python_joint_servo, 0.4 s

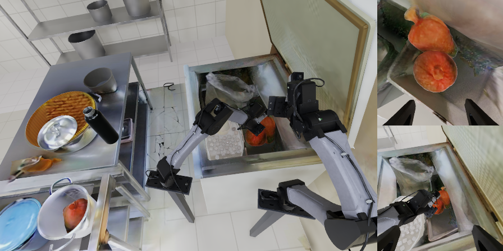R joints 22 52 66 -49 18 11, 273 -191 656, 82 2 -57, 3 -100 1, 92. L joints -42 150 102 -9 0 -1, 436 -142 254, 40 -36 -84, -67 -74 0, 66. Camera -261 -17 1222, 55 23 -80, 22 -97 -13
right.servo_j([0.390, 0.908, 1.143, -0.853, 0.313, 0.199])
right.gripper.move(0.092)
left.servo_j([-0.732, 2.615, 1.775, -0.153, -0.004, -0.015])
left.gripper.move(0.066)

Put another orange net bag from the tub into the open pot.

left.servo_j([-0.726, 2.908, 2.077, -0.162, -0.007, -0.017])
left.gripper.move(0.048)
